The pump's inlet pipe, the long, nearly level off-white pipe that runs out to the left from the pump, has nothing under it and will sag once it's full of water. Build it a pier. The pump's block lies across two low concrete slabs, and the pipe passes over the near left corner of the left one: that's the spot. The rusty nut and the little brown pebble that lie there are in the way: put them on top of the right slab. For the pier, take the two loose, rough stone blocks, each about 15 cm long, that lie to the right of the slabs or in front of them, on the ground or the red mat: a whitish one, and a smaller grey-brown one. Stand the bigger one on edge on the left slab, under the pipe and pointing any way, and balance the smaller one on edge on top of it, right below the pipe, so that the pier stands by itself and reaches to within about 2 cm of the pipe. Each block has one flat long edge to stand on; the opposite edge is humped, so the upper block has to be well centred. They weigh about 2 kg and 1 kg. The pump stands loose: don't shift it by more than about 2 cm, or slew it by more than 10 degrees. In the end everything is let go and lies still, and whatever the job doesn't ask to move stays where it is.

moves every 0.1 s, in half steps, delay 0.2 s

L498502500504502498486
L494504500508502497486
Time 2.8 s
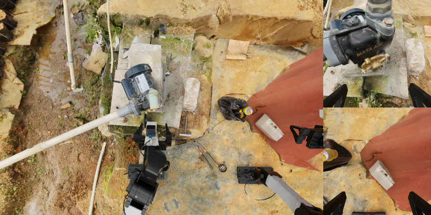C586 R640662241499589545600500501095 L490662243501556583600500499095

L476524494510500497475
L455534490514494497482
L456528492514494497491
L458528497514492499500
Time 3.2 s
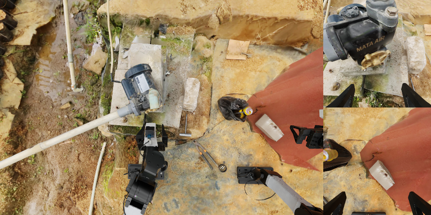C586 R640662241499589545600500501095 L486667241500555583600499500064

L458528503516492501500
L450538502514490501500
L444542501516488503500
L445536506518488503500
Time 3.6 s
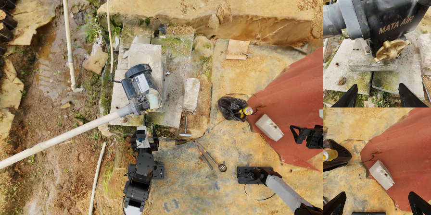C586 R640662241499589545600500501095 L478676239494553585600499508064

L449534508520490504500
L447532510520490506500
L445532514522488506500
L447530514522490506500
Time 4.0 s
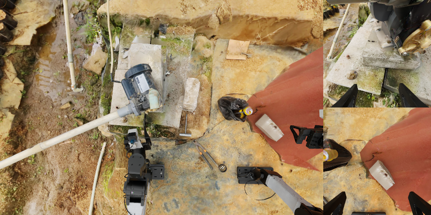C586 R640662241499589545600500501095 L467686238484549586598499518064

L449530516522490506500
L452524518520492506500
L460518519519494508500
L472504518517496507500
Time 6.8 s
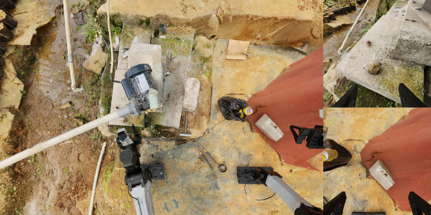C586 R640662241499589545600500501095 L452705238471546584594500533064

hold
L493486513508500503500
L488470529516500505500
L480472547518500503500
L477472560518498503500
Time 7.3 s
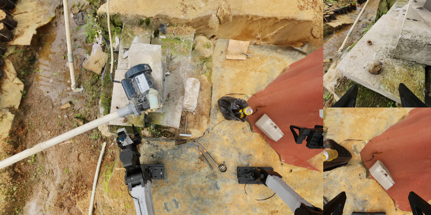C586 R640662241499589545600500501095 L452705239470546584594500534064

L477478560516498503500
L479474558516500503500
L482462551518500503500
L484468543514500503500
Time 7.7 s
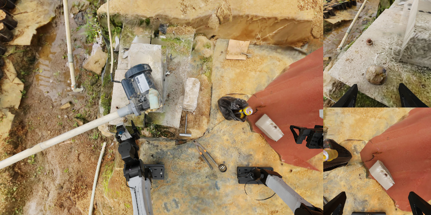C586 R640662241499589545600500501095 L449710244470549582594500535064

L487476533512500501500
L492482525510500501500
L492486521506500498500
L495492516502500498500
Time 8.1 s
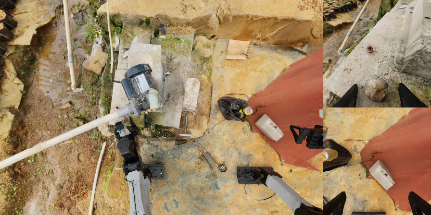C586 R640662241499589545600500501095 L447710249469547583594500535063

L497496512
L500500506498500496500
L500504504
L502504502
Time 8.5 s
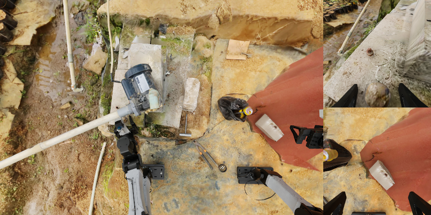C586 R640662241499589545600500501095 L447710250468547583593500536063

L502504502
L502504502496502496461
L502504502496502496461
L504504504496502496479
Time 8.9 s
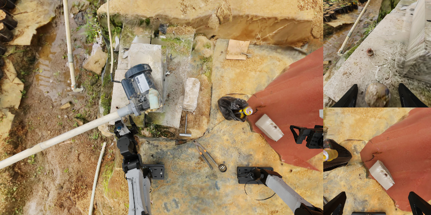C586 R640662241499589545600500501095 L446710249467547582593501537045

L506504504496502496492
L506504504496502496492
L506504504496504496492
L506502504496504496490
L506502504
L506504504
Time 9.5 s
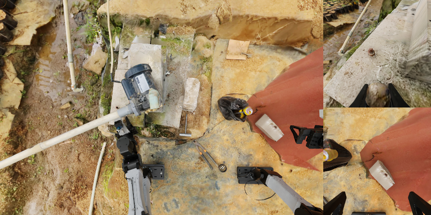C586 R640662241499589545600500501095 L446710249468547582593500536032

L504502504
L504504504
L506502504
L506502504
L506502504
L506502504
L504504504
L504504504
L504504502
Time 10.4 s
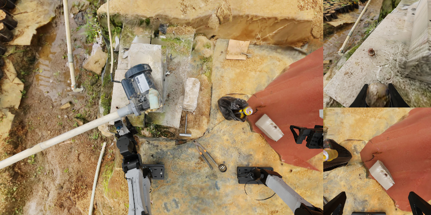C586 R640662241499589545600500501095 L446710250468547582593500536032

L504504500
L504504500
L507514485490500495490
L511524469483498493490
L526510458485500493490
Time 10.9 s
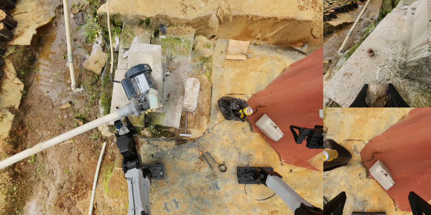C586 R640662241499589545600500501095 L446710250468548582593500536032

L540496453490502495490
L560486473498510498490
L573478496506516500490
L571480510510518501490
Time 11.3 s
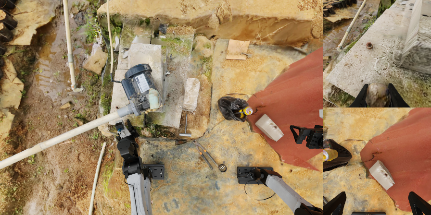C586 R640662241499589545600500501095 L452708245472550582594499533032

L571478516512518501490
L571472518516518501490
L575468520520518500490
L555468519520512500490
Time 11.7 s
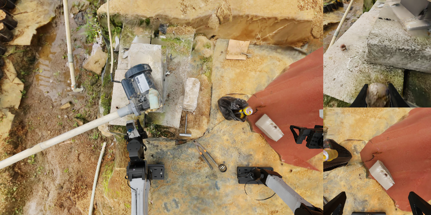C586 R640662241499589545600500501095 L464707247483550585598498521032

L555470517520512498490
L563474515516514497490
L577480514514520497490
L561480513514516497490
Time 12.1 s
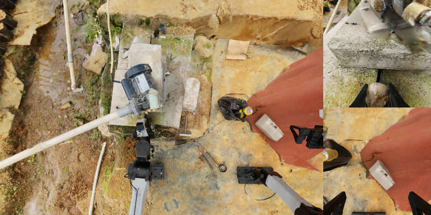C586 R640662241499589545600500501095 L477705249495547588600497507032

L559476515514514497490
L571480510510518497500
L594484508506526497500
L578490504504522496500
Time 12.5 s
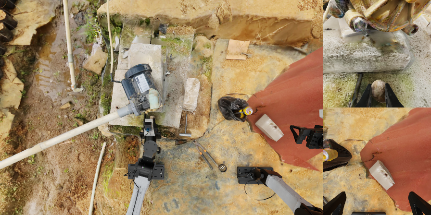C586 R640662241499589545600500501095 L487703250503542591600498498022

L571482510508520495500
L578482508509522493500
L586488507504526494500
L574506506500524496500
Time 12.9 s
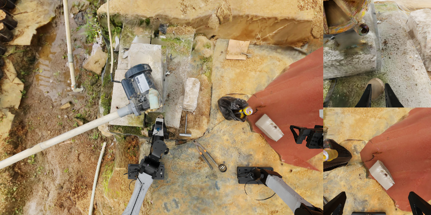C586 R640662241499589545600500501095 L499704251514543589599498486022

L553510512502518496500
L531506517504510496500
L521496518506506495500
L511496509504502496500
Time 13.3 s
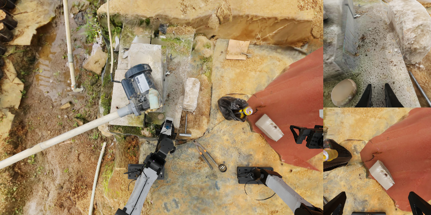C586 R640662241499589545600500501095 L508709250523548585597498475022

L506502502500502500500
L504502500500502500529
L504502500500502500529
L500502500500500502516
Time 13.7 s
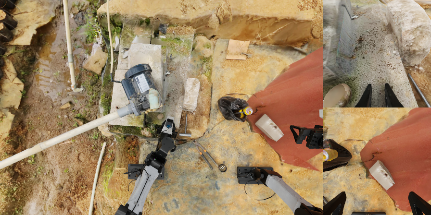C586 R640662241499589545600500501095 L510710251525547585596497473035

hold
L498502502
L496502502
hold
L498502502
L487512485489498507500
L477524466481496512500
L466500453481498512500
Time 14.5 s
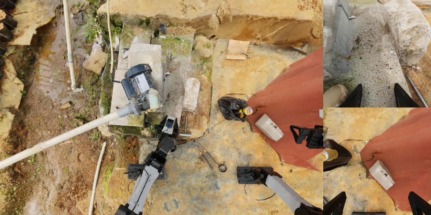C586 R640662241499589545600500501095 L510710251526547584596497473050

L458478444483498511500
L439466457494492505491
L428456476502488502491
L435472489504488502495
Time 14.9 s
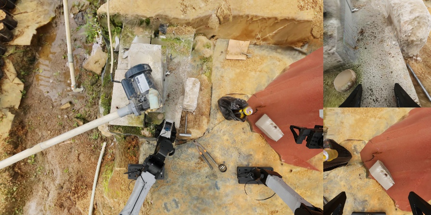C586 R640662241499589545600500501095 L505707244523553582597498474047

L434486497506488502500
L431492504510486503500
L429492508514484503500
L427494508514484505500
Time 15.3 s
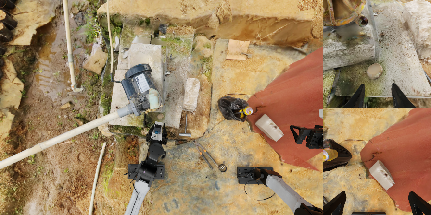C586 R640662241499589545600500501095 L493703244515552584599498484042

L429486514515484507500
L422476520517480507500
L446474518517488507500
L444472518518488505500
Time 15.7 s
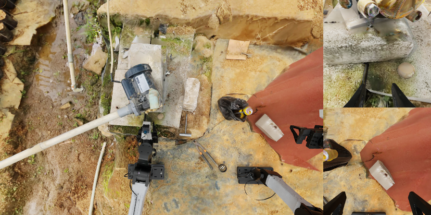C586 R640662241499589545600500501095 L477704245499550587600501500042

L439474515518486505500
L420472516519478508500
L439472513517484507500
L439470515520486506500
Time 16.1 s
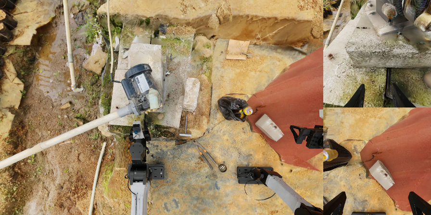C586 R640662241499589545600500501095 L468702246490547588599503510042

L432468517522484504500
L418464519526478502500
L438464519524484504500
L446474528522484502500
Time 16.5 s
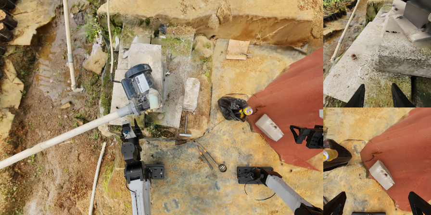C586 R640662241499589545600500501095 L453702247476544587597502526042

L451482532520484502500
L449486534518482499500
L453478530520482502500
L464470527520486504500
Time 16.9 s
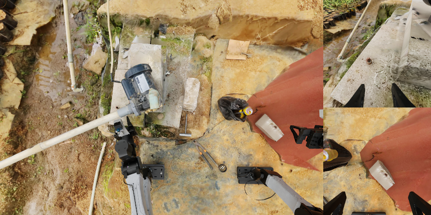C586 R640662241499589545600500501095 L447704250470543585595501532042

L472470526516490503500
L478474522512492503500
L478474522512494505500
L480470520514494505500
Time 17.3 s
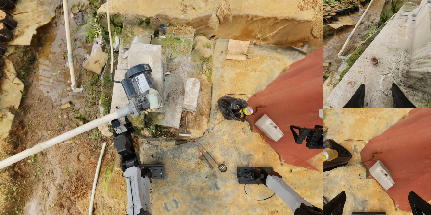C586 R640662241499589545600500501095 L443709252468546583593498537042

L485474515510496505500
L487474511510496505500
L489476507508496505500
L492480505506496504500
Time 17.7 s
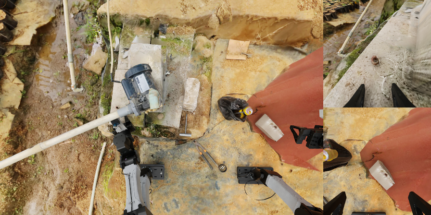C586 R640662241499589545600500501095 L443710253468547582593498538042

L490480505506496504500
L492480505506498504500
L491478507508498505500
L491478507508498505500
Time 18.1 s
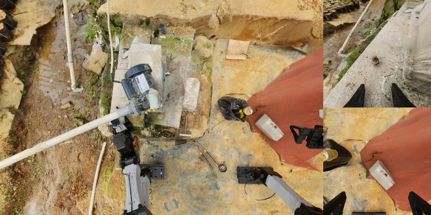C586 R640662241499589545600500501095 L443710253467547582593498538042

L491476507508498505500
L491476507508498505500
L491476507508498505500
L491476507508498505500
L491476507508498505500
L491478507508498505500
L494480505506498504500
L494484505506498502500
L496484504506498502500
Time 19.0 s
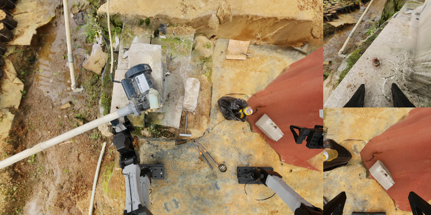C586 R640662241499589545600500501095 L442709253467546582592498538042

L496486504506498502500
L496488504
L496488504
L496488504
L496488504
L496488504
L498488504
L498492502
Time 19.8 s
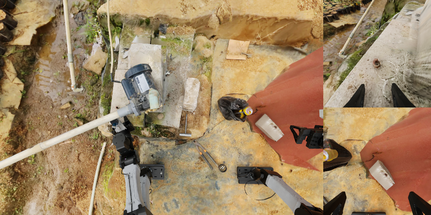C586 R640662241499589545600500501095 L442708254466545582592499539042

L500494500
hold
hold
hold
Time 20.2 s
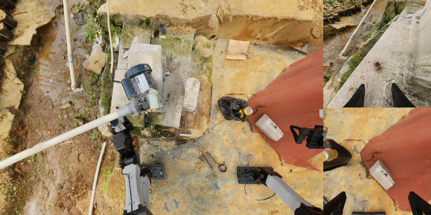C586 R640662241499589545600500501095 L441708254465544583592499539042

L497486512506502502500
L492476521512502505500
L487478539512502505500
L482486549510502503500
L487494539506502502500
L489498535
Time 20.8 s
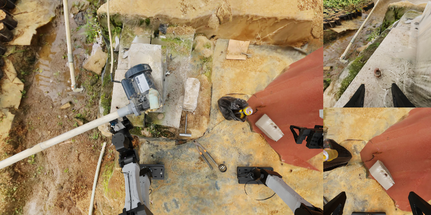C586 R640662241499589545600500501095 L440705257465540584592499539042

L489502531
L489508531
L492512523498502500500
L495514518
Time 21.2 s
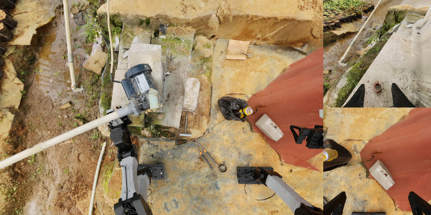C586 R640662241499589545600500501095 L438705263464538585592499539042

L497514514
L497520510496502498500
L500524506494502498500
L500520504494502498500
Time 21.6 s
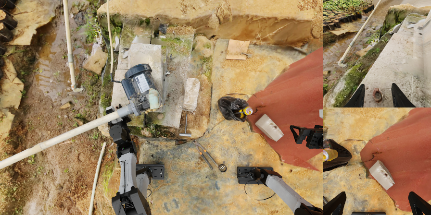C586 R640662241499589545600500501095 L437707265464539585592499539042

L502518502494502498500
L502516500494502498500
L502516500494502498500
L504518500494502498500
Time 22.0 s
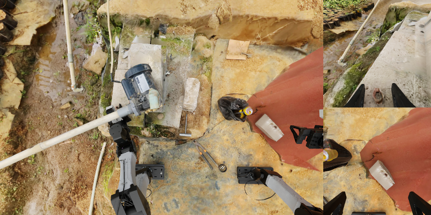C586 R640662241499589545600500501095 L436708265464540585592499539042

L504518500494502498495
L504518500494502498495
L504518500494502498490
L502518500494502498490
L504516500494502498490
L504510498496502498490
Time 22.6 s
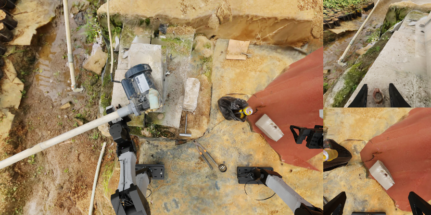C586 R640662241499589545600500501095 L436709265465541584592499539030

L502506498496502498490
L502508498496502498490
L502506498496502498491
L502508498496502498492
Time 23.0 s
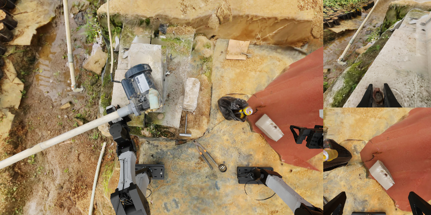C586 R640662241499589545600500501095 L436709266465541584592499539017

L502506498496500498495
L502506498498500500495
L502506498498500500505
L504506498
